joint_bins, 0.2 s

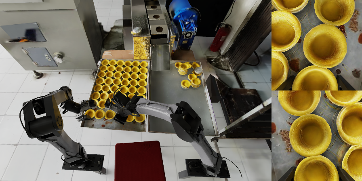R joints 60 131 105 -37 -5 -12, 256 159 19, 13 43 -89, 96 -29 0, 67. L joints 22 99 55 -52 32 101, 267 340 11, 10 -53 -85, -98 -22 2, 68. Camera -101 30 814, 57 4 -82, 5 -100 -1

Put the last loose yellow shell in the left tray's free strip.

128 122 129 127 128 128 188 128 116 128 127 128 128 190
